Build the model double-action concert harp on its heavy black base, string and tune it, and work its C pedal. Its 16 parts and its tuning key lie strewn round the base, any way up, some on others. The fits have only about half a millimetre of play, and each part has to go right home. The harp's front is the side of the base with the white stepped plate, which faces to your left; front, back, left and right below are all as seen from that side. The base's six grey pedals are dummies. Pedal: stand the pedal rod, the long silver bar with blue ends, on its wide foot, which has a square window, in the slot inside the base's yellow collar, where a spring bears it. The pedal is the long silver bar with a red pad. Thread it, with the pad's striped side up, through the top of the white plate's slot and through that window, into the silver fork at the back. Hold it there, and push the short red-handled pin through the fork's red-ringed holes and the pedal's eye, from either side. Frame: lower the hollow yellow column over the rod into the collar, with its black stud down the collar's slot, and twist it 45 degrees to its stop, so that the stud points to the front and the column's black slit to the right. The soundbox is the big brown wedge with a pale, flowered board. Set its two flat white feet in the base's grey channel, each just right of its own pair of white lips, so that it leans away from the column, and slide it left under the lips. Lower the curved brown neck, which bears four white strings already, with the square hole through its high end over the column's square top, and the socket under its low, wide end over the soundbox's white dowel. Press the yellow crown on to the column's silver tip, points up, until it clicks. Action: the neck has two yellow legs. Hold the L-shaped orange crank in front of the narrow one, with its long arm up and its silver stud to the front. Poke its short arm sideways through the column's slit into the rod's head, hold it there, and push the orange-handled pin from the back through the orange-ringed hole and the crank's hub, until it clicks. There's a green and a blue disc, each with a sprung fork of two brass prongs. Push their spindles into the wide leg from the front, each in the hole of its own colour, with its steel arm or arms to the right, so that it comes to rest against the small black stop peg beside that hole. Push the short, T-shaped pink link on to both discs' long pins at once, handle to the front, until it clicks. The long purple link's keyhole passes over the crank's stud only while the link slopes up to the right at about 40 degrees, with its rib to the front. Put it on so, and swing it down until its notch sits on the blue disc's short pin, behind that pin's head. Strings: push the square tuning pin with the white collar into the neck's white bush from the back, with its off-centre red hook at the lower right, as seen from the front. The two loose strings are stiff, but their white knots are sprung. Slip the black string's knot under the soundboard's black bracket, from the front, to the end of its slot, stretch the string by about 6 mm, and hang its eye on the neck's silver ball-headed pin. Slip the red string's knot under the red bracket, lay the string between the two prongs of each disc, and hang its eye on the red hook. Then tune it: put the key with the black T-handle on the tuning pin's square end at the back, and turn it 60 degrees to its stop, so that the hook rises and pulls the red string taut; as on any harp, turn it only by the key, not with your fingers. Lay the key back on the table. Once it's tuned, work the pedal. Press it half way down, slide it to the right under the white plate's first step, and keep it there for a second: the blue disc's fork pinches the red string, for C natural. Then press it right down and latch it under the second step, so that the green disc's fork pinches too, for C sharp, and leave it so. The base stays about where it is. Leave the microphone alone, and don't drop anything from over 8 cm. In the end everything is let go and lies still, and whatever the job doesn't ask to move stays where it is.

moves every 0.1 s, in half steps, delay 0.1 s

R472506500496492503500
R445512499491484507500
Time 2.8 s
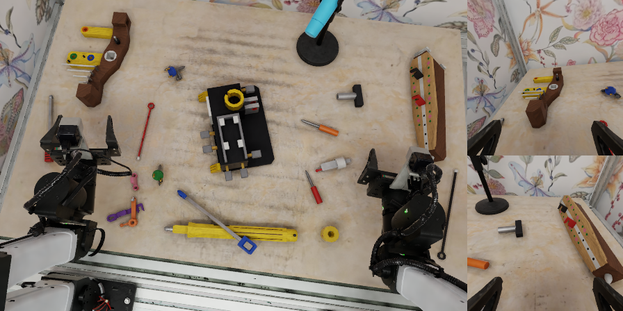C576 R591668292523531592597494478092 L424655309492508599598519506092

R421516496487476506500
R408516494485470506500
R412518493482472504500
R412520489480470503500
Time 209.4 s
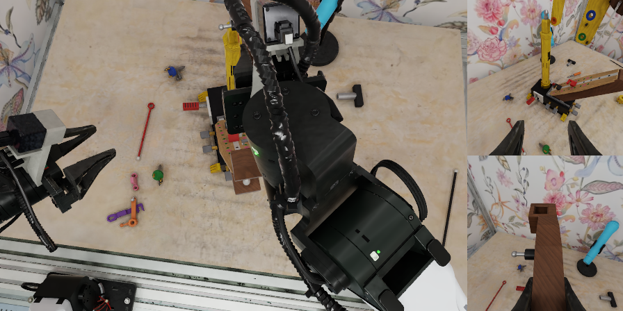C576 R509583303483529594599500517025 L455609281570537561566500425044

R496506501 L450568490499520506500
R496506501 L468554488496518503500
R496506501 L472552484497518494500
R496506501 L467550478501516490500
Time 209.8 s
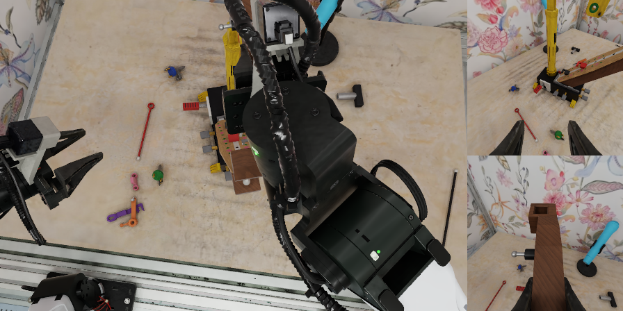C576 R509583304483529594599500517025 L446618283569541559563504423044

R498506500 L453558478502512484500
R498506502 L469538480502512486500
R498506502 L490518483501518478500
R498504500 L498502488500520472500
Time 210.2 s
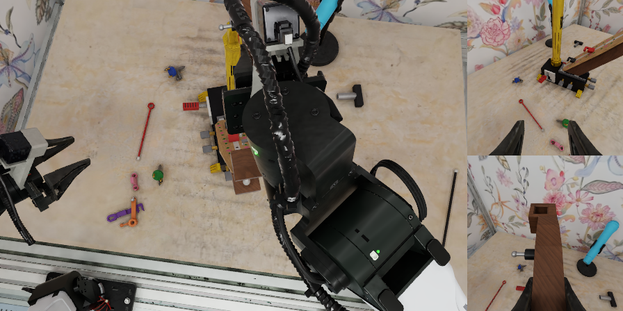C576 R509583304483529594599500517025 L437627283570540559563504422044

R498504500 L518482496483522466500
R498504500 L533460506471520465500
R498504502 L550440514460518469500
R498504500 L558438514452516472500
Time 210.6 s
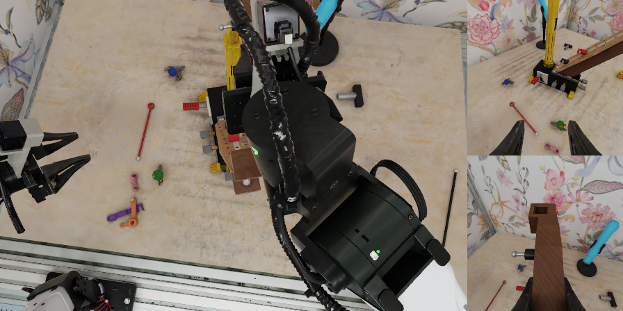C576 R509583304483529594599500517025 L438628286579537549555494417044

R498504500 L559444516440510474500
R498504500 L557452521430504477500
R498504500 L557456523427500483500
L558458525426496488500
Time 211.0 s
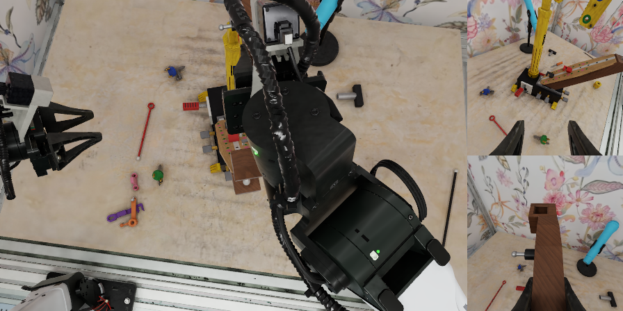C576 R509583304483529594599500517025 L448618292585540534546474415044

L540472513438494492500
L540474513443492493500
L543470517445492497500
L554460527445494499500
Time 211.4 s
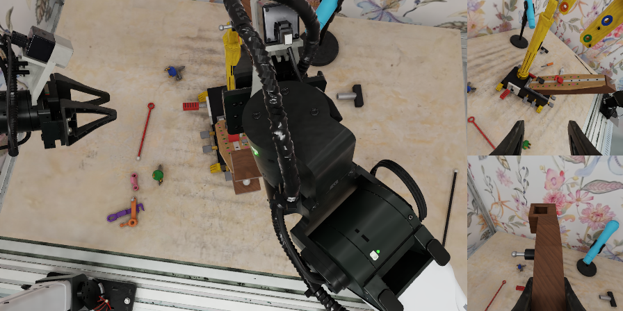C576 R509583303484529594599500517025 L455612297586545525546456423044

L556456529451494498500
L554460527453492498500
L552462523457490498500
L536476513464492499500
